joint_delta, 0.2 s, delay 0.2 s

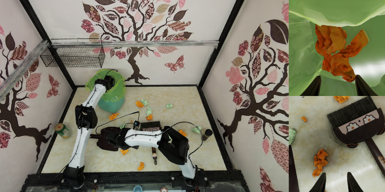R joints 68 114 83 -59 32 90, 216 0 78, 49 -21 -85, -37 -93 2, 37. L joints -11 153 149 -77 -9 10, 533 223 59, 18 14 -97, -35 -92 -20, 57. Camera -127 -53 901, 65 -1 -76, -2 -100 0

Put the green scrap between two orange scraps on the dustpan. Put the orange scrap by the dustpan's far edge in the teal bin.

R508470484488501511501 L499497509497499500501
